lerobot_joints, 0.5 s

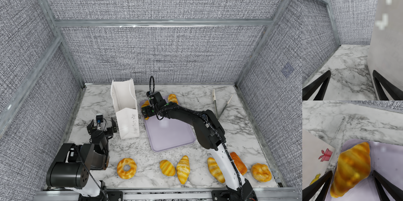R joints 38 142 110 -15 1 12, 498 83 34, 54 40 -74, 47 -87 -13, 92. L joints -1 88 9 71 -13 3, 356 333 134, 97 20 -14, 19 -98 -8, 93. Camera -111 75 880, 63 0 -78, -1 -100 0
{"right_j1.pos": 38.3, "right_j2.pos": 141.7, "right_j3.pos": 110.0, "right_j4.pos": -15.5, "right_j5.pos": 1.2, "right_j6.pos": 12.0, "right_grip.pos": 99, "left_j1.pos": -1.4, "left_j2.pos": 88.4, "left_j3.pos": 9.5, "left_j4.pos": 71.3, "left_j5.pos": -12.7, "left_j6.pos": 2.9, "left_grip.pos": 100}

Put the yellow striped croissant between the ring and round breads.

{"right_j1.pos": 38.0, "right_j2.pos": 144.8, "right_j3.pos": 113.7, "right_j4.pos": -15.3, "right_j5.pos": 1.0, "right_j6.pos": 11.8, "right_grip.pos": 99, "left_j1.pos": -1.4, "left_j2.pos": 88.4, "left_j3.pos": 9.5, "left_j4.pos": 71.3, "left_j5.pos": -12.7, "left_j6.pos": 2.9, "left_grip.pos": 100}
